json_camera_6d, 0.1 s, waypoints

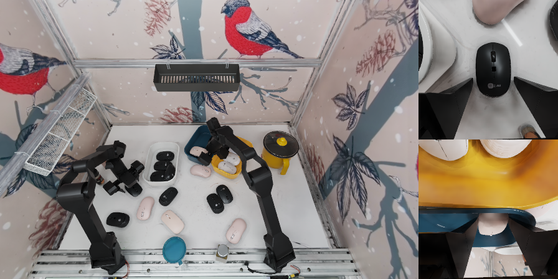R -19 74 1025, -40 42 81, -43 70 -57, 54. L -382 222 940, 11 71 69, -64 58 -50, 74. Camera 878, 0 -65 -76
{"right": {"position": [-0.019, 0.074, 1.025], "rotation": [0.811, 0.577, 0.095, -0.429, 0.697, -0.574], "gripper": 0.054}, "left": {"position": [-0.382, 0.222, 0.940], "rotation": [0.758, 0.390, -0.522, -0.642, 0.583, -0.497], "gripper": 0.074}}

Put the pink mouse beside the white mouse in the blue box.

{"right": {"position": [-0.019, 0.071, 1.022], "rotation": [0.812, 0.576, 0.090, -0.428, 0.695, -0.578], "gripper": 0.063}, "left": {"position": [-0.382, 0.224, 0.943], "rotation": [0.758, 0.388, -0.524, -0.643, 0.580, -0.500], "gripper": 0.046}}
